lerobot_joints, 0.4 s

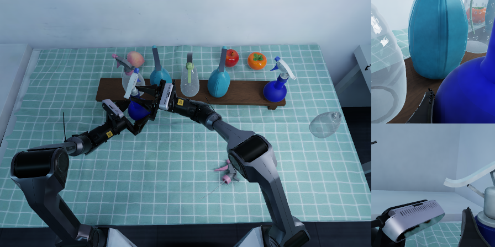R joints 30 138 -99 -50 -66 34, 434 148 220, 22 95 23, 97 -24 7, 33. L joints 5 116 -47 59 -66 -25, 434 159 112, 68 -72 -17, -73 -69 1, 84. Camera 22 -18 857, 43 1 -90, -1 -100 -2
{"right_j1.pos": 30.3, "right_j2.pos": 138.2, "right_j3.pos": -99.1, "right_j4.pos": -50.3, "right_j5.pos": -65.7, "right_j6.pos": 34.5, "right_grip.pos": 33, "left_j1.pos": 5.2, "left_j2.pos": 115.9, "left_j3.pos": -47.1, "left_j4.pos": 58.7, "left_j5.pos": -66.1, "left_j6.pos": -25.3, "left_grip.pos": 84}

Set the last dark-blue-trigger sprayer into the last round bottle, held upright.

{"right_j1.pos": 30.8, "right_j2.pos": 138.8, "right_j3.pos": -98.6, "right_j4.pos": -50.3, "right_j5.pos": -64.8, "right_j6.pos": 34.9, "right_grip.pos": 0, "left_j1.pos": 5.3, "left_j2.pos": 115.7, "left_j3.pos": -47.1, "left_j4.pos": 58.5, "left_j5.pos": -66.1, "left_j6.pos": -25.3, "left_grip.pos": 44}
